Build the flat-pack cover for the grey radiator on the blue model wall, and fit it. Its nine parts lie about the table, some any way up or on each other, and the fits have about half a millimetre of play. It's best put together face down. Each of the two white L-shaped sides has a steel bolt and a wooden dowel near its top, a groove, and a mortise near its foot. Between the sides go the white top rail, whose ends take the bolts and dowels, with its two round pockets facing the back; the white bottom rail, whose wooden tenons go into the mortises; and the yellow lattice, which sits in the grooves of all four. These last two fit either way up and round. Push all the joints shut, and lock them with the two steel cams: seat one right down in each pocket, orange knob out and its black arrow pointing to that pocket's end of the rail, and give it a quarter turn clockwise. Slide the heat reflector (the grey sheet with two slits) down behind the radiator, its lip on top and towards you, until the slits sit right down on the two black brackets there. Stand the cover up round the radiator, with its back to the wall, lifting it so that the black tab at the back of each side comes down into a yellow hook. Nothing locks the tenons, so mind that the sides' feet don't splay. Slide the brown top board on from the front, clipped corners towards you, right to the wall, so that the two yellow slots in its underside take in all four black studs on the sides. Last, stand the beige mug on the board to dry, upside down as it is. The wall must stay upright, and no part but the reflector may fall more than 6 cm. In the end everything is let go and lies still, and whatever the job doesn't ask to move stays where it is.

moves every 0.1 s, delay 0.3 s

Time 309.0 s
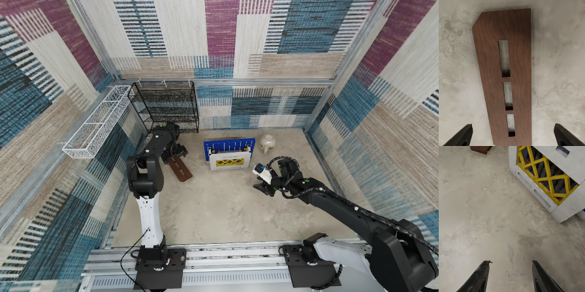C551 R536672333438569538552500585046 L431685374497600505584500555091

L496504498495496497500
L496504496495496497500
L498502494496496497500
L499500492496497498500
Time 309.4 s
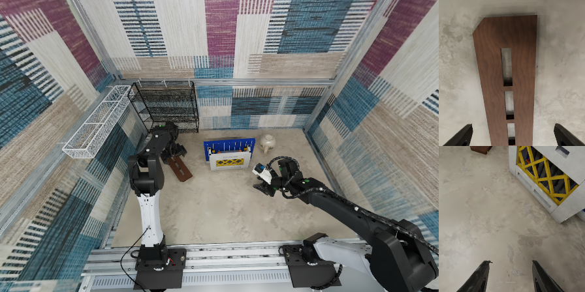C551 R536672333438569538552500585046 L429688376498600504582500557091

L500499493496497498500
L500499493496497498500
L500499493497497498500
L500500493497498498500
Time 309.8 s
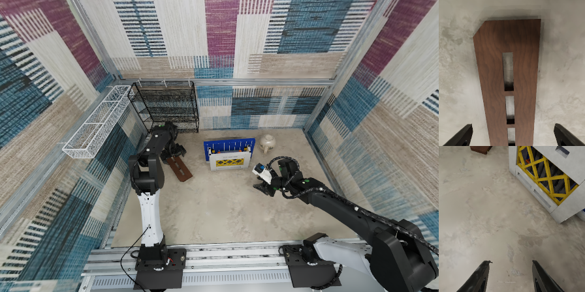C551 R536672333438569538552500585046 L428689377498600503582500558091

L500500495
L500500496
hold
hold
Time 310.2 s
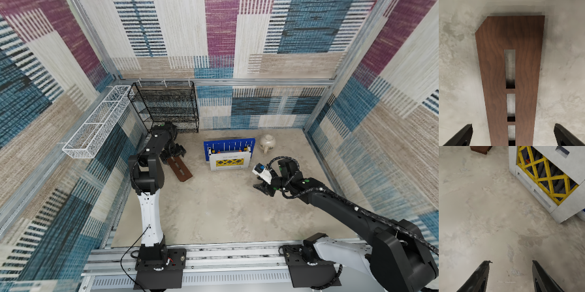C551 R536672333438569538552500585046 L428689375500600501581500559091

hold
hold
L500508500
L500515499
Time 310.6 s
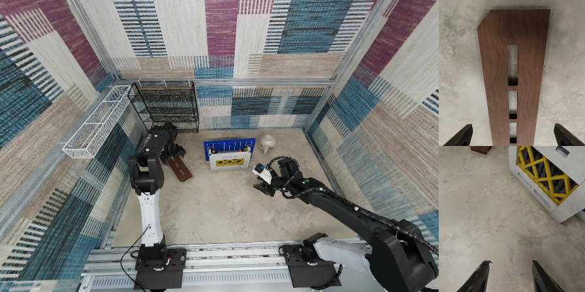C551 R536672333438569538552500585046 L428689375500600500580500560091

L500517499
L500516502
L499513506
L499513506
L500514504
L499512503
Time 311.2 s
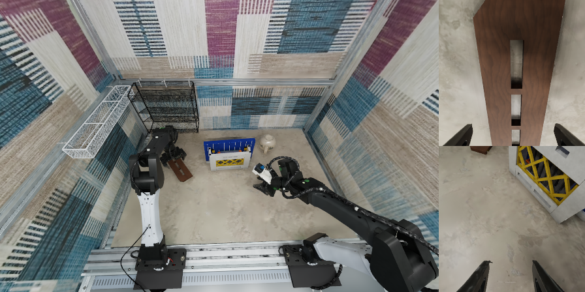C551 R536672333438569538552500585046 L428693374500600498580501560091

L500513503
L500513502
L500514502
L500513502
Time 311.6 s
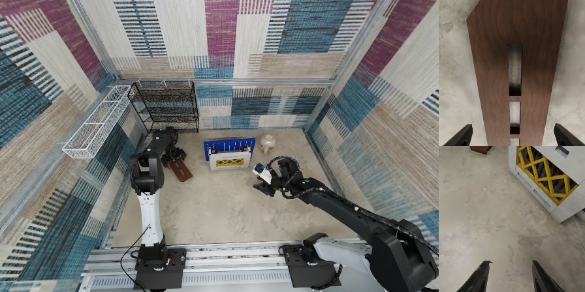C551 R536672333439569538552500585046 L428695374500600499580500560091

L499509502
L499507502
L500505502
L500505501
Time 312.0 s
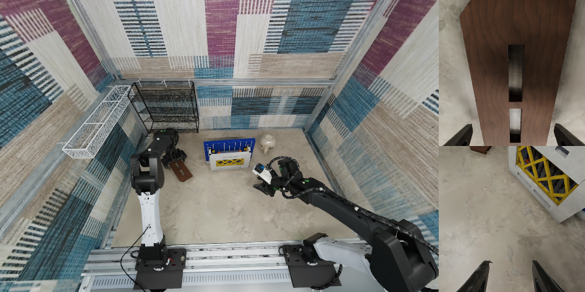C551 R536672333439569538552500585046 L428698374500600499580500560091

L500505501
L500505501
L500503501
hold
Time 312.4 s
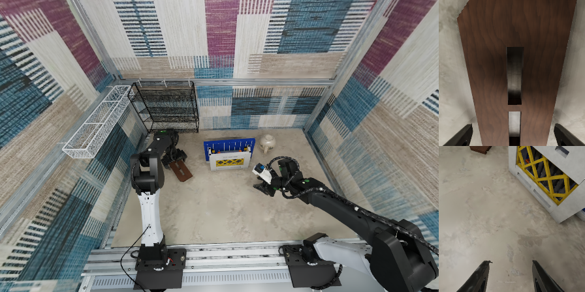C551 R536672333439569538552500585046 L428699374500600500580500560091

hold
hold
L500500499
L500500499
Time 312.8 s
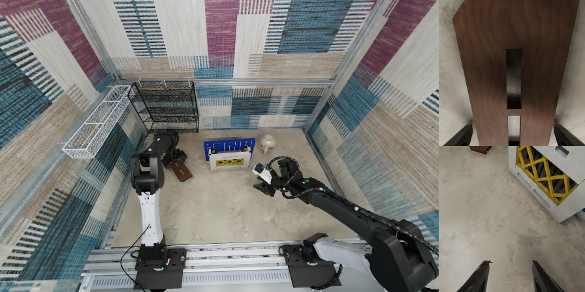C551 R536672333439569538552500585046 L428699374500600500580500560091

L500499499500500500460
L500499499500500500460
L500500500500500500460
L500499500500500500460
L500499500500500500460
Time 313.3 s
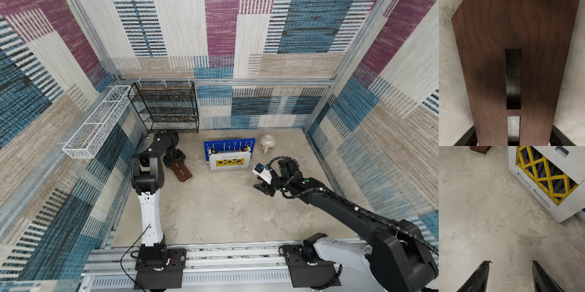C551 R536672333439569538552500585046 L428700374500600500580500560075

L502486499
L503473498
L508463495
L513456493500498500490
L519455489
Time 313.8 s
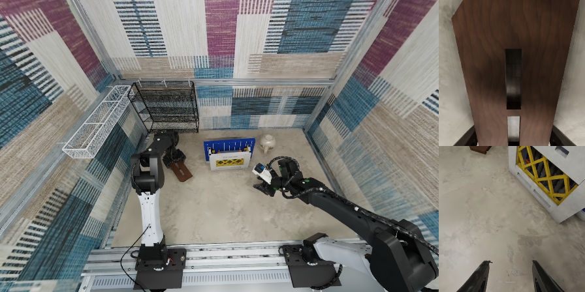C551 R536672333439569538552500585046 L428699374500600500580500560075

L525451486502496500490
L526449486503496500490
L524450486504496501490
L523455483503495500490
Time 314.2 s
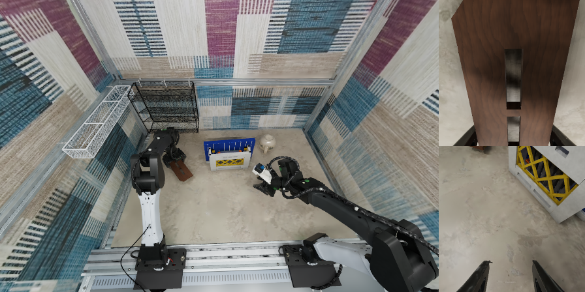C551 R536672333439569538552500585046 L430695372500600496579502561075

L524459481502494500490
L525461480501494500490
L526461480502494500490
L525464480502495500490
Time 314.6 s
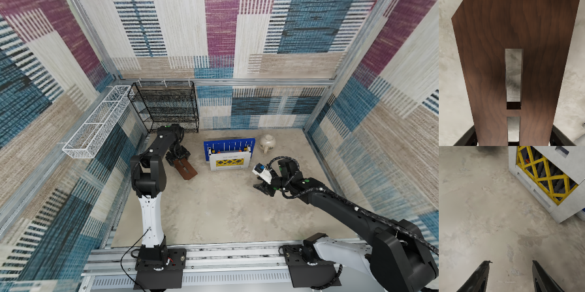C551 R536672333439569538552500585046 L438686369500600498577501563075

L523468480502495500490
L524472480503494500490
L525475479503494500490
L527477479503494500490
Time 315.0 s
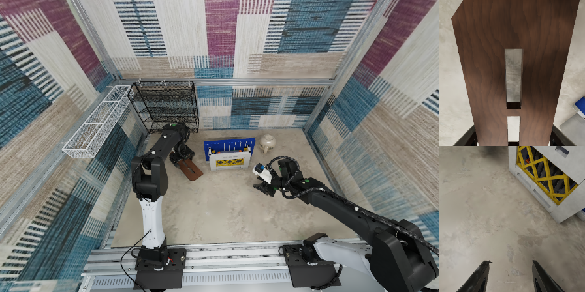C551 R536672333439569538552500585046 L445681365500600497575502566075

L528478482504494500490
L527479484505493500490
L525480485505493499490
L523480487505493499490
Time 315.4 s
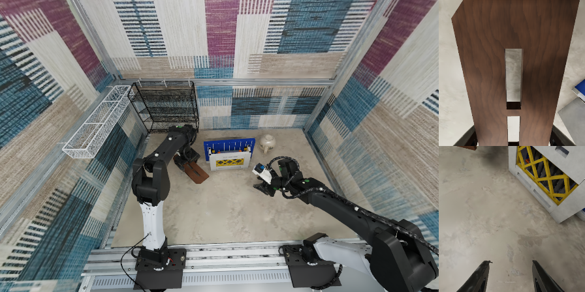C551 R536672333439569538552500585046 L453679358499600495572504569075

L523480487506493499490
L525481486505493499490
L527481484505494499490
L528482484505493499490
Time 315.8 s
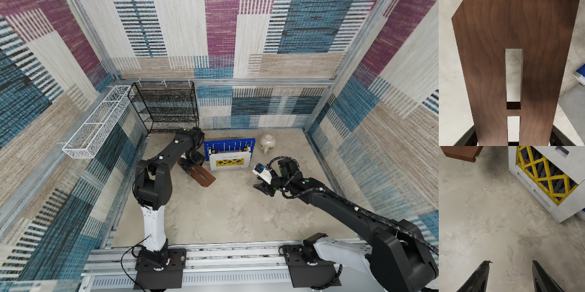C551 R536672333439569538552500585046 L461679353499600495569505573075

L527484484505493499490
L525486485505493499490
L523488486505493499490
L522492487505493498490
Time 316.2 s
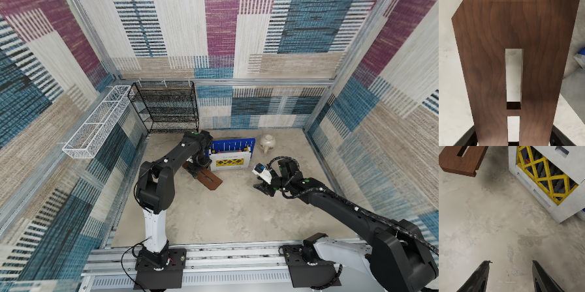C551 R536672333439569538552500585046 L470679348498600495565505576075

L522495487505494498490
L524498487505494498490
L526501487505494498490
L525501489506494498490
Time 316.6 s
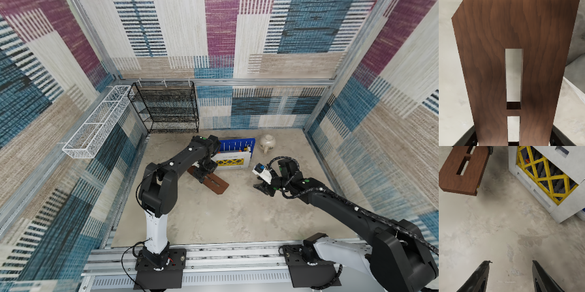C551 R536672333439569538552500585046 L477682343498600495561506579075

L523501490505494498490
L524505490505494498490
L524508490505494498490
L523510490504494498490
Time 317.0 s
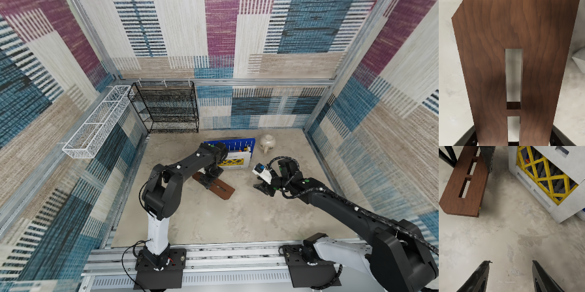C551 R536672333439569538552500585046 L483687338498600495559505581075

L518506493503495499490
L512507498503496499490
L507510499502497499490
L504512498
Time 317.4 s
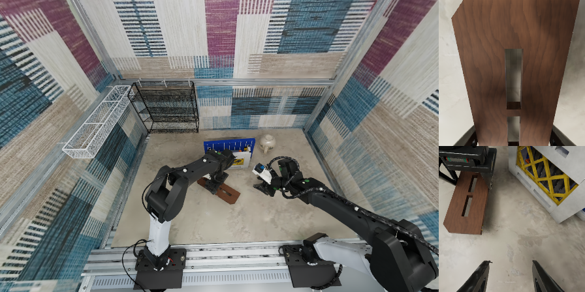C551 R536672333439569538552500585046 L490691334499600497555503583075

L504511498
L505508499
L505505499
L504505498
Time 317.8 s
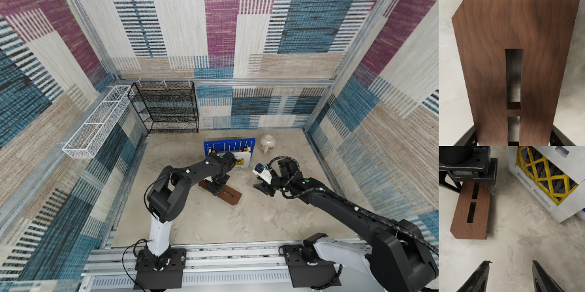C551 R536672333439569538552500585046 L491695334500600498553501585075

L504505498
L503506498
L503504498
L503501498
